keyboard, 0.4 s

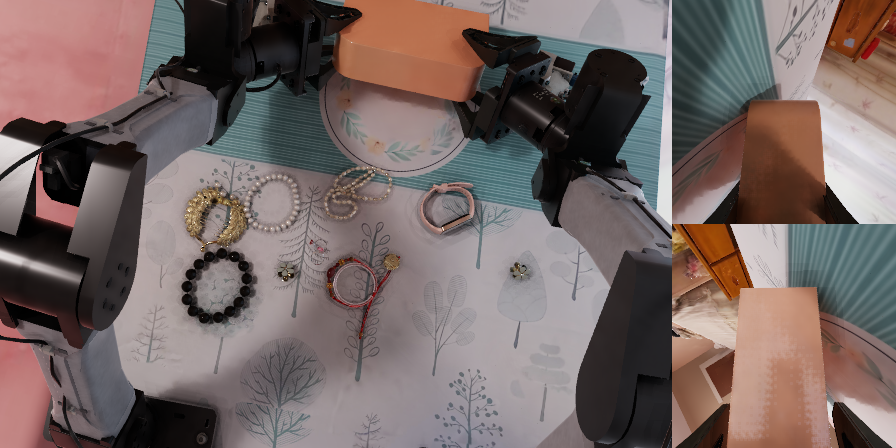R 153 687 296, -62 37 69, -13 82 -55, 71. L 16 693 338, 83 40 39, 13 -81 57, 47. Camera 751, 0 99 15, 100 0 0

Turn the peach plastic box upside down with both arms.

R> d11 f4 w5 k1 L> x7
